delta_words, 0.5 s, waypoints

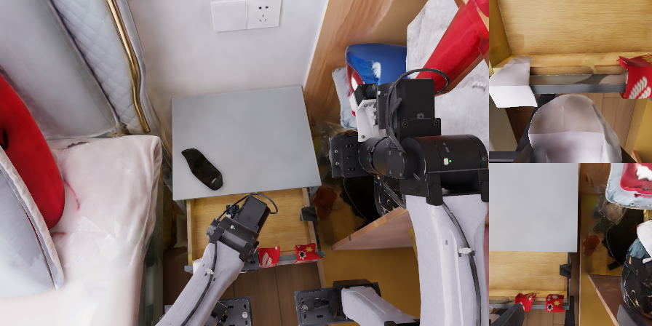R 196 534 246, -5 89 46, 99 1 11, 74. L -36 778 74, -4 100 -5, 100 4 7, 55. Camera 844, -2 92 39, 100 2 0

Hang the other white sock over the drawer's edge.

R right 0 open 1 L right 2 down 62 away 30 tipaway 3 ccw 2 tipright 2 close 4
